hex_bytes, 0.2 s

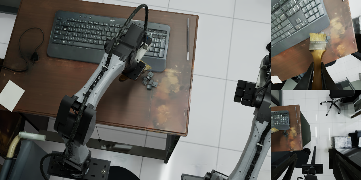R 353 1156 361, 8 89 44, 98 1 -20, 93. L -10 1320 487, 16 98 10, 81 -7 -59, 20. Camera 1467, 0 95 30, 100 0 0

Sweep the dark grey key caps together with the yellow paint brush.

80080080080080080000079661A8337F2A8B7F6FFF
